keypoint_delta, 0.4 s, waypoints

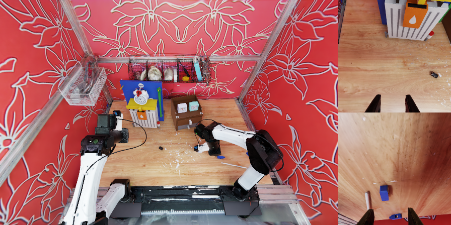R 281 801 377, 38 92 2, 7 -5 100, 42. L -242 593 381, 0 76 65, 100 -1 1, 29. Camera 862, -1 75 66, 100 1 0

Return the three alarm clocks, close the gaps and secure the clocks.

R503500493504496487504501496 L500500501504502499495502499
